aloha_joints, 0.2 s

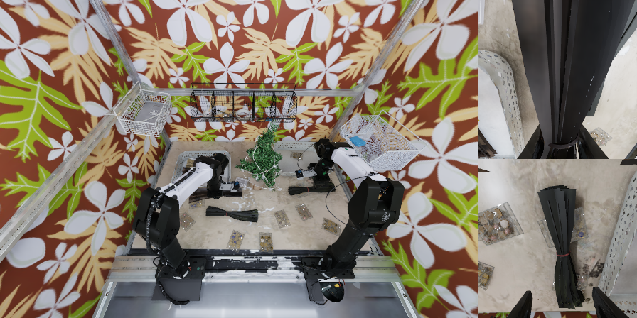R joints -2 109 93 -74 0 -94, 358 -317 119, -1 0 -100, 100 3 -1, 62. L joints -24 101 78 -66 -1 61, 293 176 102, 1 1 -100, -100 -7 -1, 29. Camera -47 67 800, 63 0 -78, 0 -100 0
[-0.412, 1.755, 1.356, -1.157, -0.009, 1.059, 0.32, -0.040, 1.903, 1.622, -1.293, 0.004, -1.637, 0.68]

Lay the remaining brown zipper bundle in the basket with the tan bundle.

[-0.305, 1.852, 1.478, -1.196, -0.001, 1.188, 0.00, -0.040, 1.903, 1.622, -1.293, 0.004, -1.637, 0.69]
